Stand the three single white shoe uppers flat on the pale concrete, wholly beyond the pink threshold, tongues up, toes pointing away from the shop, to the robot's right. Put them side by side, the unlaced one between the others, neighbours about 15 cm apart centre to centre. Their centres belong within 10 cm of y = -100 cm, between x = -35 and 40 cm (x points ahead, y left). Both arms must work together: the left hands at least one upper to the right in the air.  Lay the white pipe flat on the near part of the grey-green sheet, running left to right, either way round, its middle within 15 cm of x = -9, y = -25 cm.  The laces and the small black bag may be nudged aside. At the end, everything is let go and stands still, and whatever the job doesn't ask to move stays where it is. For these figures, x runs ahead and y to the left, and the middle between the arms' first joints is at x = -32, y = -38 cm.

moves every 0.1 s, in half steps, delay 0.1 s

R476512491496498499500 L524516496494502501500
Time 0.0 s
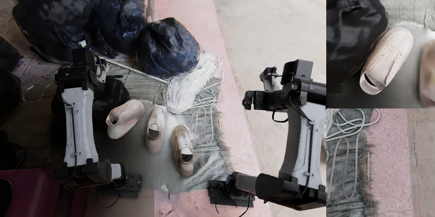C558 R589635342498591541600504496095 L447643350500592539600501498094

R451524483490496500500 L546534494486502501500
R432536475487496500500 L566546489482502500500
R429536470486498499500 L564548488480498502500
R434534467486504499500 L559550489479494503500
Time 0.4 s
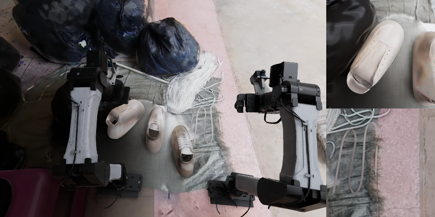C558 R580639340496593536600504501095 L456648349502594533600501492094

R437534466484506497500 L557552490479492503500
R438538465483506499500 L557554490479492503500
R438540465483506499500 L557554487481492505500
R441538465484506497500 L559552489481492505500
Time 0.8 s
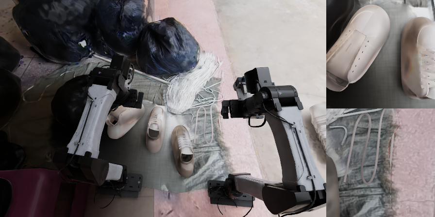C558 R566646335495596527600503505095 L469657347501598521599501489094

R441536465484506497500 L559550489481492505500
R440536466483508496500 L557550490478492505500
R440540466483508496500 L559552489478492505500
R439544468481506495500 L559554489478494505500
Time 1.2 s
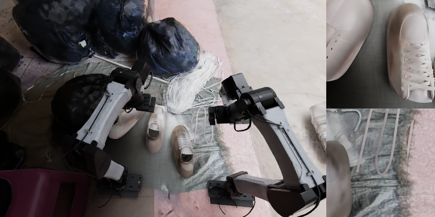C558 R554651331495598521600503508095 L480665345500599510599502488094

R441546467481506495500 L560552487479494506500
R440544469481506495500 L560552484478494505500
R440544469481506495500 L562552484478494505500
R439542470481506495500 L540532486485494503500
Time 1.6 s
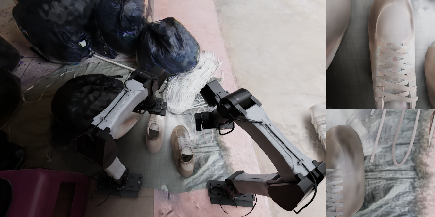C558 R544657327496599512600503509095 L490673344497600502599503486094

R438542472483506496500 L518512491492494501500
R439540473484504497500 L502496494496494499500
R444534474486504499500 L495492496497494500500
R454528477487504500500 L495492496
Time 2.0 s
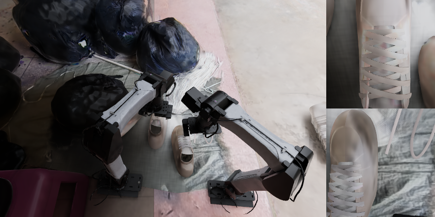C558 R534663323499600504599501510095 L494677342496600497599503486094

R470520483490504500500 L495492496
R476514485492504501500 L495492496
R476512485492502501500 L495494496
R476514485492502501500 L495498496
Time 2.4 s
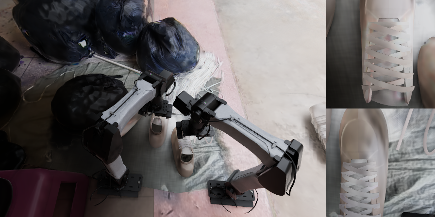C558 R529666322499600501600501509095 L494676343497600497599503488094

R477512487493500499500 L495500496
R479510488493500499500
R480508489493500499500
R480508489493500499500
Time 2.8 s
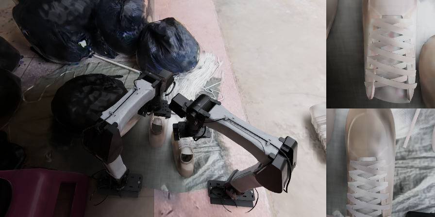C558 R526668320499600498600501510095 L493675342496600496599504489094

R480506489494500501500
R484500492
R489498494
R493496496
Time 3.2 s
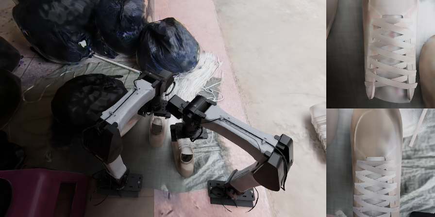C558 R523670320499600497599501510095 L493675342496600496599504489094

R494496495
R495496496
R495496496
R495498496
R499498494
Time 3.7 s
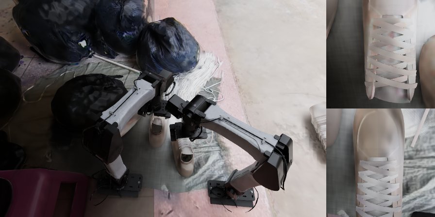C558 R522669320498600497599503510095 L493675342496600496599504489094

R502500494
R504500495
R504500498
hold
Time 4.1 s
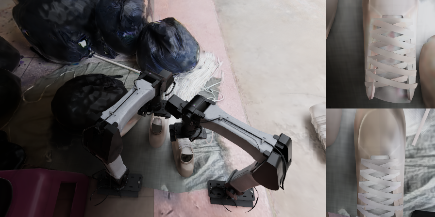C558 R522669319498600496599502510095 L493675342496600496599504489094

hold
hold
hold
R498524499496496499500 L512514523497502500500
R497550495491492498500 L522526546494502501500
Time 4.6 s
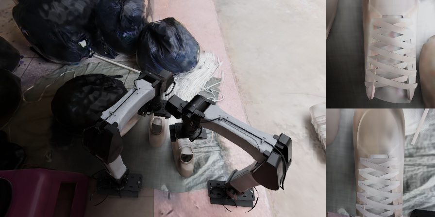C558 R522669319499600496599502510095 L494676342496600496599504489094

R497572495493494499500 L523550550494502501500
R498586496496494499500 L519566537
R496578502 L510570516
R492566506 L505572504
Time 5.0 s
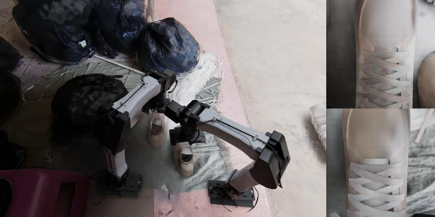C558 R523679317501600491599500511095 L496684349495600493599504489094

R491552508503498505500 L503564503
R491542508 L505550504
R492532506 L505534507
R496526505 L505526504
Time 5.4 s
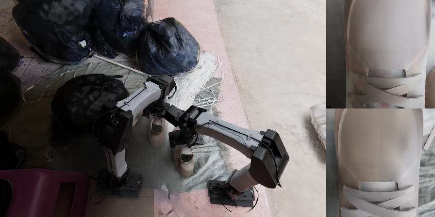C558 R522686318500600492599501512095 L497693349495600493599504488094

R499520502 L503520500
R503516500 L500516497
R504516498500498500460 L499512494497502500460
R505514497498498499460 L498510493496502502460
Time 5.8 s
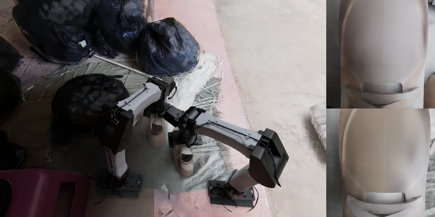C558 R522687319499600493599501512076 L497694350496600495599504488076

R503514497498498499474 L498512490494502501475
R504514495498498499477 L499510492496502502477
R504514495498498499477 L499510492496502502477
R504512495498498499477 L499510492496502502477
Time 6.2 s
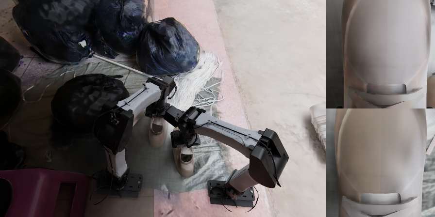C558 R522687319500600493599501512074 L497694350496600495599503488074

R517474496498506499490 L502474491
R529436496497516497490 L506436492
R548416495498528499490 L511404493
R565398494500538500490 L513380497
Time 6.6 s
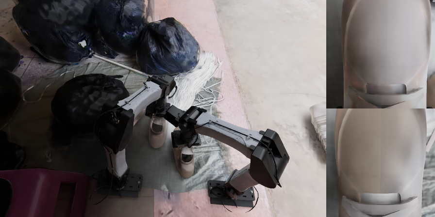C558 R524684319500600491600501508074 L498690350495600492599504488074

R562410491502536501490 L506406492
R551430488500530500490 L497444485
R536452488498522499490 L490476481495498503490
R528462492501518498490 L492482488
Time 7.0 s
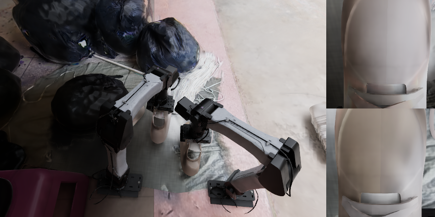C558 R531675319498600492600502494074 L499680350496600493599503487074

R522462495503516500490 L498480496
R520458498506514502490 L500480497
R520458501506514502490 L500480500
R520460501506514502490 L500482503506498499490
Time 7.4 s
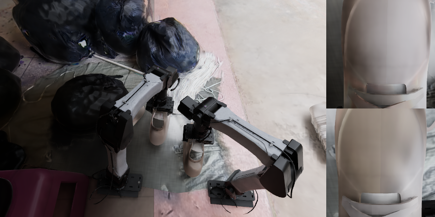C558 R534673318499600490599500488074 L498680349495599490599504487074

R516462500506512502490 L502484504506498499490
R510468500506508502490 L500488503
R507470501506506502490 L499492502
R506472502506504502490 L499494502
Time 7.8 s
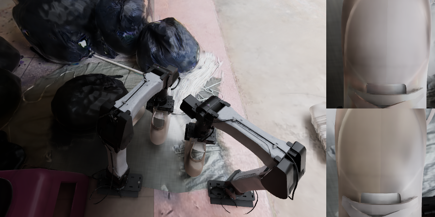C558 R536671318498600490599500484074 L499678349496600491599503488074

R506474502506504502490 L499494502
R506474502506504502490 L499494502
R506478502506504502490 L499494502
R507486501 L499496502
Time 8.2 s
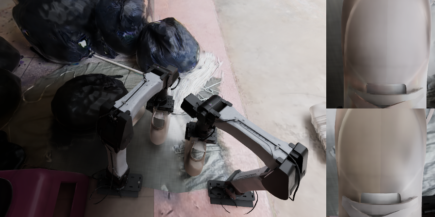C558 R536669318497600492599502483074 L499678349496600492599503488074

R504496501
hold
hold
hold
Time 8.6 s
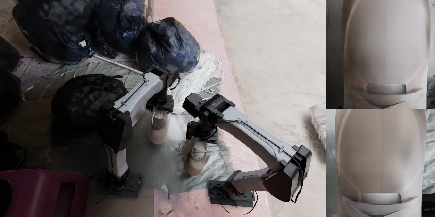C558 R537668317497600493598502482074 L499678349496600492599503488074

hold
R529502506500508500490 L524494512502498491490
R555504509500516500490 L547486525504496485490
R579504508500522500490 L567482535505494481490
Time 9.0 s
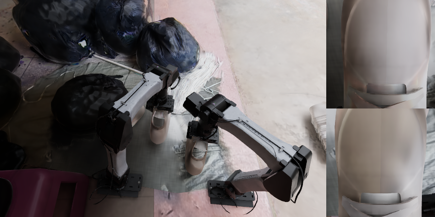C558 R539668319496600493598502479074 L500676350497600494599502488074

R585508500498520499490 L578492538502492478490
R585512497497518497490 L579510536497490479490
R585514497494518498490 L580516538497490479490
R585516497494516498490 L583516540498490477490
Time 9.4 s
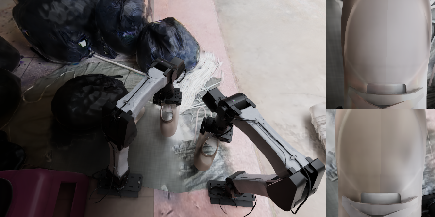C558 R553667321495600496593503462074 L510671356507600500599493491074

R585514497496516499490 L587516543499490476490
R583514496496514499490 L588520544500490474490
R581514496496514499490 L590524545500488474490
R579514498496514499490 L590528548503490474490
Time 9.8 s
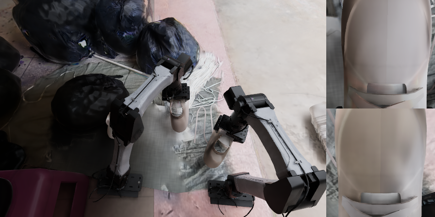C558 R568668323494600497585503448074 L522670362517598503598483496074

R578516497494512501490 L593528551503490474490
R578518497496514502490 L595528552504490473490
R578520500496514502490 L595528555504490473490
R577522501496514502490 L592528552504490473490
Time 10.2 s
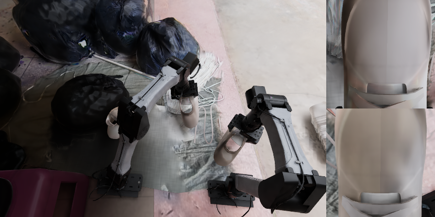C558 R583668323494600497577502436074 L533671368527596507596473500074

R576524505496514502490 L590528551504492473490
R579522508499514502490 L574524543503494477490
R579520511502516501490 L559522535502496481490
R582516513504516501490 L541518526501498486490
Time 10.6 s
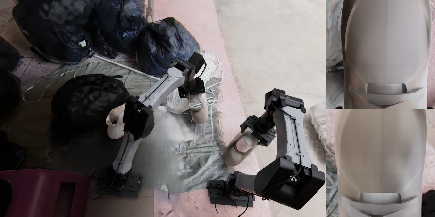C558 R599671322492600494565501424074 L544673374536593512593463503074

R582514513504518501490 L530518520502500488490
R585516513504518501490 L526520516499500492490
R584518512504518501490 L523522513498502493490
R582520511504520501490 L521522512498502493490
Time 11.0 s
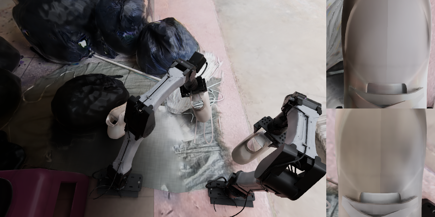C558 R613673321491600495553501415074 L545672375538592513592461504074

R583520509504520501490 L520524511499502494490
R585520507504522501490 L518520510
R583522506504522501490 L511518506
R583524506504522501490 L506516502
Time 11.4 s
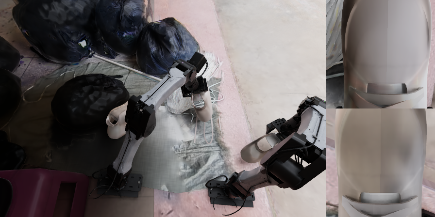C558 R627676320490599497539501408074 L548674376541590513591458503074

R583526503504522501490 L501512498
R583526503504524501490 L498508496
R584526502504526501490 L497506497
R584526502503528503490 L497502497
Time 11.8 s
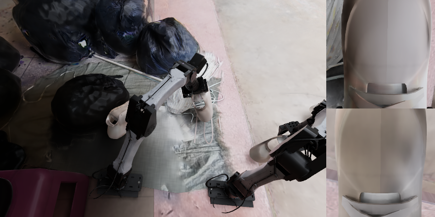C558 R639679319490599498527501404074 L548675376541590513591459504074

R584528502503528503490
R582528501503528503490
R578530500503530503490
R577534498503530503490
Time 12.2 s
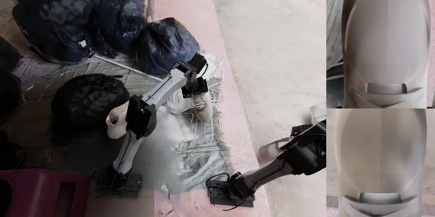C558 R654682317490599499512500401074 L548675376541591513591459504074

R571538499503528505490
R548532501503520505490
R530540504503514505490
R516544506503510505490
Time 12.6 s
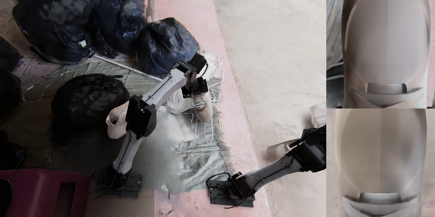C558 R666686315490599500497500400074 L548675376541591513591459504074

R516550508505508504490
R515548510505506504490
R509546508505504504490
R502544507505502504490
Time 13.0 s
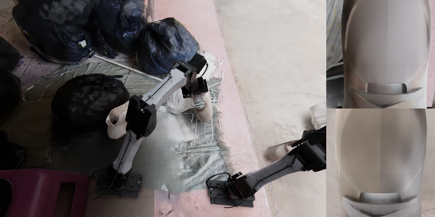C558 R669690315490600501494500400074 L548675376541591512591459504074

R496544507503502505490
R495546506503502505490
R495544506503502505490
R492544506503500505490
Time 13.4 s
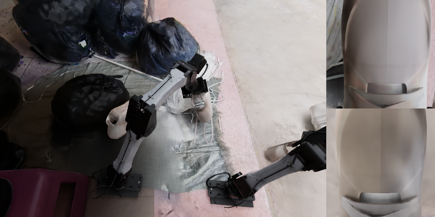C558 R669693315491600501494501400074 L548675376540591512591459504074

R492544506502500507490
R492538506502500507490
R493532505502500507490
R491528505502500507522
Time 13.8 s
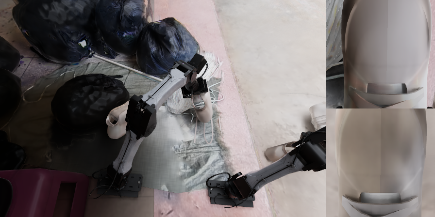C558 R670695315491600501493501400074 L548675376540591512591459504074

R491528505502500507522
R489528504502500507518
R489528504502500507500
R489524504502500507500
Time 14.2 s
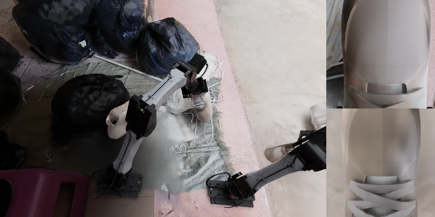C558 R670696315491600501493501400094 L548675376540591512591459504074

R493518505
R497508503
hold
hold
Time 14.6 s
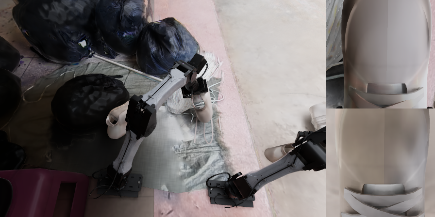C558 R669699316489599502493501400094 L548675376540591512591459504074

hold
R470462499499494492500
R442426499498486483500
R425404500497482472500
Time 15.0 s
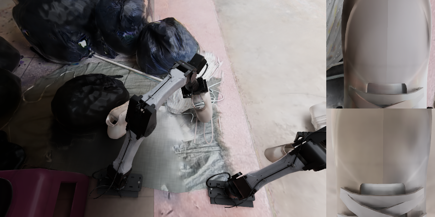C558 R664699314486599501494500400094 L548675376540591512591459504074

R432388514500478459500
R438412516498476452500
R440444513497476451500
R442468517495476449500
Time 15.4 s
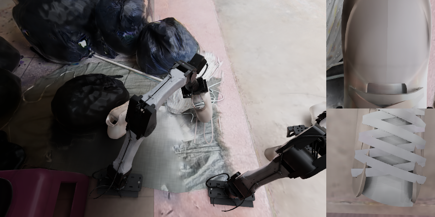C558 R648685317504600501509500400094 L548675376540591512591459504074

R448474522496474445500
R455474530499474442500
R458476533501474442500
R461478535503474443500
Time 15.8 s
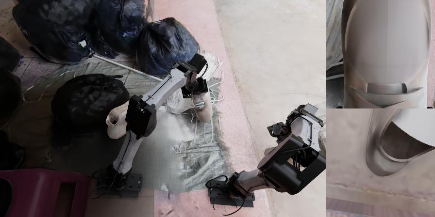C558 R632686321523597500528493404094 L548675376540591512591459504074

R461482538505474444500
R461484541505474444500
R460482542506476445500
R459480544510476446500
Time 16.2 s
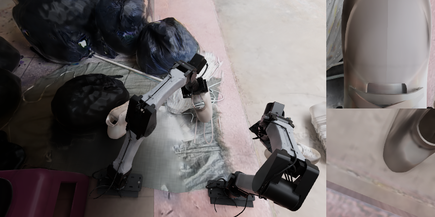C558 R619689327542591505546484412094 L548675376540591512591459504074

R459478544514476449500
R456476544518476450500
R453474544519474451500
R449472541525472453500
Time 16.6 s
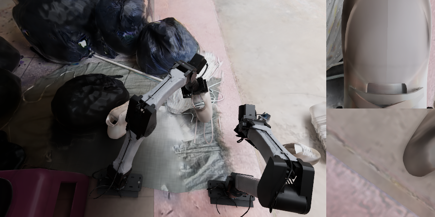C558 R608691331555583515558476422094 L548675376540591512591459504074

R445468538528472456500
R444462534531470459500
R441458534535468461500
R439458527535468467500
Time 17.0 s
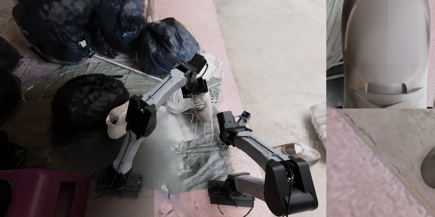C558 R594692335562571533570469436094 L548675376540591512591459504074

R436456525535466470500
R434454521536464472500
R432454519534462474500
R431454518533462478500
